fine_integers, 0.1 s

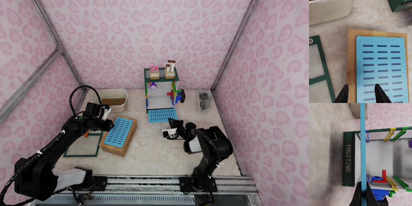R 359 -165 101, 80 58 -16, 18 3 98, 6. L 291 216 143, 44 -25 -86, -24 -96 15, 41. Camera -145 -62 880, 64 0 -77, 1 -100 0
35929,-16503,10127,10073,17890,15861,588,29058,21584,14252,28330,-2984,7121,4132

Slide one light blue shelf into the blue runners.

37568,-16183,11201,9641,17328,15997,0,29061,21584,14259,28329,-2984,7123,4058
